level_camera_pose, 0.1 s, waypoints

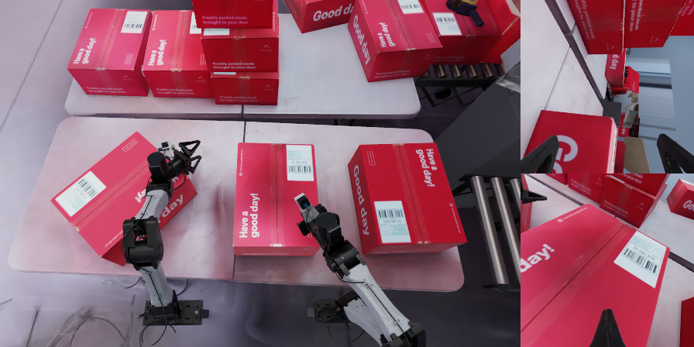R 145 981 340, -36 45 82, 85 -21 49, 0. L -238 1054 589, 65 19 73, 11 -98 15, 94. Camera 1248, 1 91 42, 100 -1 0
R536745335464545582585479549000 L440763397565519573511402515094

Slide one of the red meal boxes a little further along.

R536745335464546581585479549000 L436765391567523571510403522095
